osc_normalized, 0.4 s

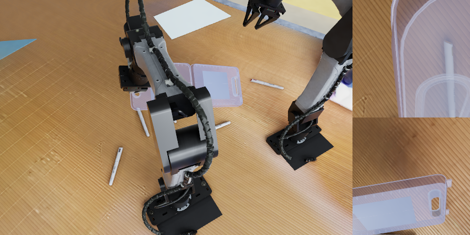R 312 -211 262, 23 28 -93, -30 -89 -34, 45. L 310 221 176, 36 20 -91, -20 -94 -28, 10. Camera -178 332 720, 50 -27 -82, -47 -88 0

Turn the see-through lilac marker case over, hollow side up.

[-0.016, 0.180, -0.019, 0.145, 0.098, -0.053, 0.06, 0.028, -0.146, 0.237, 0.015, -0.351, -0.271, 1.00]
